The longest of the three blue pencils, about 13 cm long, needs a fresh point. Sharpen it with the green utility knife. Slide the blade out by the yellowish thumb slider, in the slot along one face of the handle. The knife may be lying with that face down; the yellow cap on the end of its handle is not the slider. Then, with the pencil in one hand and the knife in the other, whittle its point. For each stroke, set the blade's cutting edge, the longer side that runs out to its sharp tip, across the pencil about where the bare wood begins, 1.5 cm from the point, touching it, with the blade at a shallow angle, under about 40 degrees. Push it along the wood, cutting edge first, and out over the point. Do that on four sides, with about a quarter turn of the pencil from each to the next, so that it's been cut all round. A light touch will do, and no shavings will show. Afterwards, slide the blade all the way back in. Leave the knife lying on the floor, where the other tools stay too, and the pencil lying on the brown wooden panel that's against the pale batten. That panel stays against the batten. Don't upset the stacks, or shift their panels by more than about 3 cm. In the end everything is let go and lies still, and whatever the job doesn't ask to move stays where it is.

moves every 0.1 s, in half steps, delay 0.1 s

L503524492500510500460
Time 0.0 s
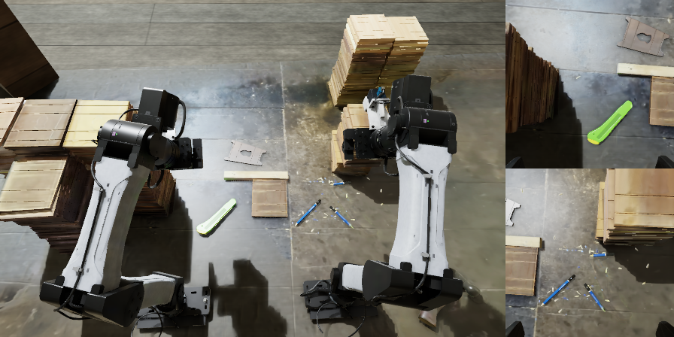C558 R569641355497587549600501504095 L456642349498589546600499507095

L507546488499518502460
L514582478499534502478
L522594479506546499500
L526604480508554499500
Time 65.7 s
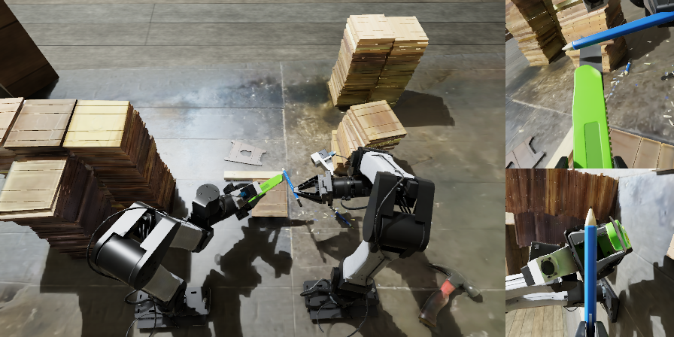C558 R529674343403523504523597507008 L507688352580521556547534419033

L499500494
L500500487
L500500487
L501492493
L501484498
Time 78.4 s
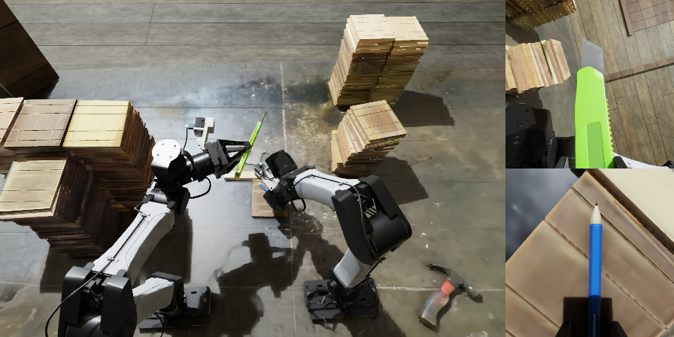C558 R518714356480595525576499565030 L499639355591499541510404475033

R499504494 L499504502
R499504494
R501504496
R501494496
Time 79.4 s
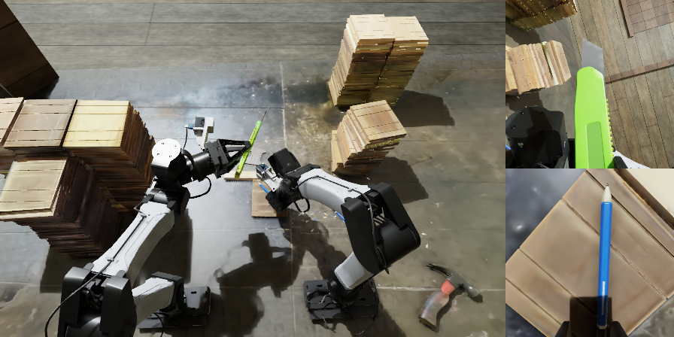C558 R520707352477595521576504565030 L499639355591499542511404476033

R501364493500528561470
R490390490495530568488
R483400489495530572500
R480404490495530575500
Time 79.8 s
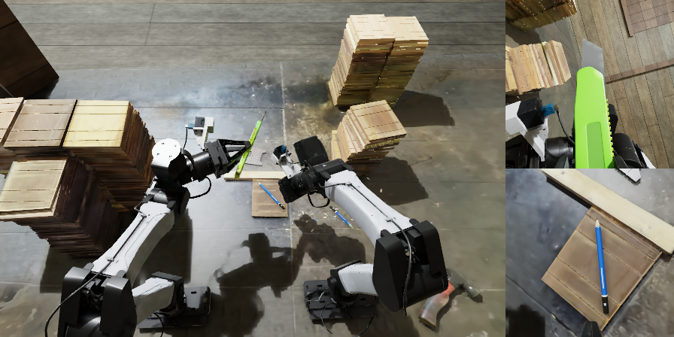C558 R522689352456585528581524554000 L499639355591499542511404475033

R478404493496530576500
R478398503500532578500
R478394506502532578500
R478390508504532579500
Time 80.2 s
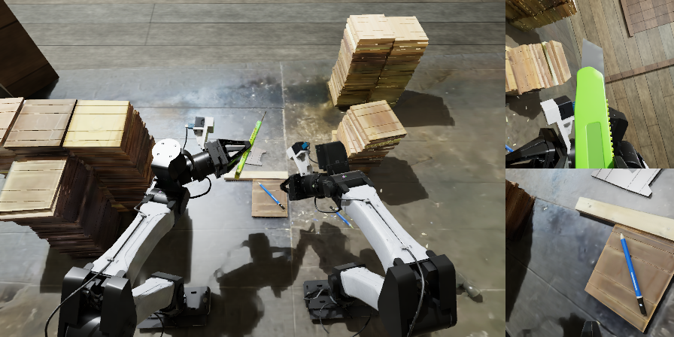C558 R521680350435568534575554537000 L499639355591499542511404475033

R481384511506532581500
R485380513506532581500
R486376515507532579500
R489372514508534580500
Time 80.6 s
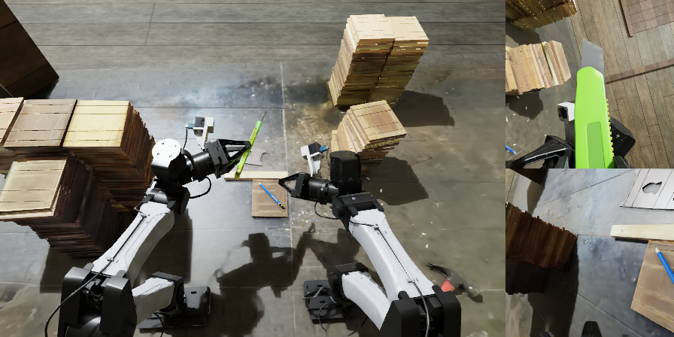C558 R519670349422543546557579523000 L499639355591499542511404475033

R492368514510536579500
R493364515511536580500
R495360516511538580500
R494358521510542581500
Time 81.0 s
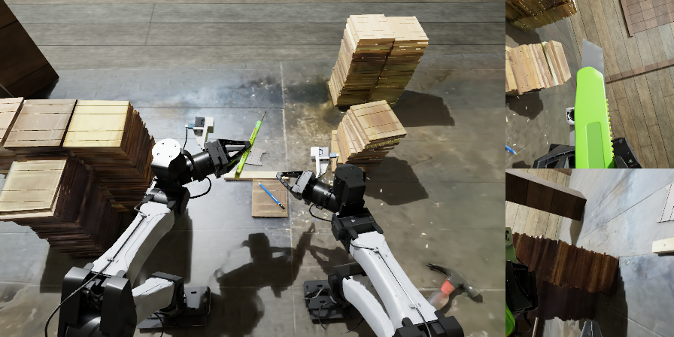C558 R516660349420518557530594513000 L499639355591499542511404475033

R496354522510546584500
R479368530511540570500
R469384537513536555500
R478404538513530538500
